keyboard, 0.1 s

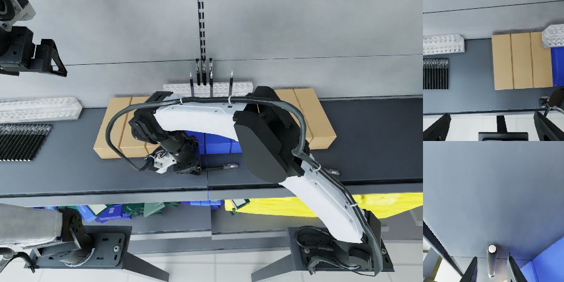R -42 545 305, 33 94 4, -11 -1 99, 31. L -352 254 364, -1 89 46, 100 2 -2, 92. Camera 557, 0 80 59, 100 0 0

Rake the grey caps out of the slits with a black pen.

R> f2 x1
